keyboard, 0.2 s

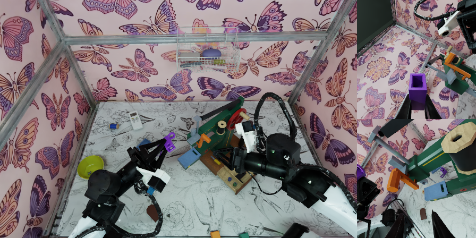R 119 569 330, -82 33 47, 55 68 48, 35. L -49 502 319, 76 -32 57, 47 87 -14, 17. Camera 880, -1 77 64, 100 2 0

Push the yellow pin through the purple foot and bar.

R> d4 f15 w5 i2 l2 x4 L> a1 f2 k2 l1 x15
